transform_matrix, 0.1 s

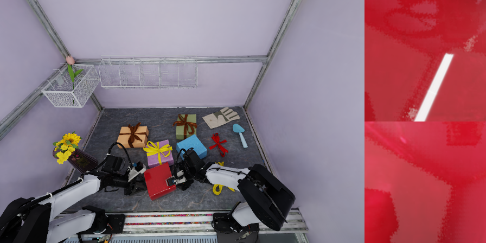R 193 -23 33, 5 70 -71, 86 33 39, 78. L 155 127 47, 1 -80 -60, -85 -32 42, 44. Camera -52 -64 791, 64 0 -77, -1 -100 -1
right matrix: -0.508 0.860 0.051 0.193 0.634 0.333 0.698 -0.023 0.583 0.387 -0.714 0.033; gripper: 0.078
left matrix: 0.526 -0.850 0.008 0.155 -0.510 -0.323 -0.797 0.127 0.680 0.415 -0.604 0.047; gripper: 0.044

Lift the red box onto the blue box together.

right matrix: -0.544 0.839 0.007 0.187 0.548 0.349 0.760 -0.004 0.635 0.417 -0.650 0.056
left matrix: 0.467 -0.883 0.036 0.165 -0.490 -0.292 -0.822 0.119 0.736 0.366 -0.569 0.057; gripper: 0.045
